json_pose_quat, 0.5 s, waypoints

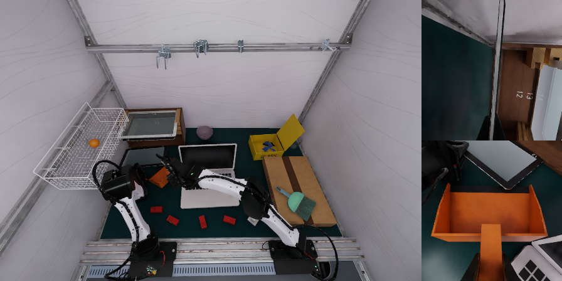R 317 248 109, 48 52 -71, 76 -65 3, 21. L 432 486 41, 92 33 -23, 22 6 97, 5. Camera -134 52 890, 66 0 -75, -1 -100 0
{"right": {"position": [0.317, 0.248, 0.109], "rotation": [0.147, -0.838, -0.390, -0.353], "gripper": 0.021}, "left": {"position": [0.432, 0.486, 0.041], "rotation": [0.353, 0.457, 0.638, 0.509], "gripper": 0.005}}

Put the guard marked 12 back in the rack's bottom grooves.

{"right": {"position": [0.314, 0.249, 0.107], "rotation": [0.147, -0.838, -0.392, -0.349], "gripper": 0.000}, "left": {"position": [0.425, 0.485, 0.065], "rotation": [0.376, 0.428, 0.617, 0.543], "gripper": 0.000}}
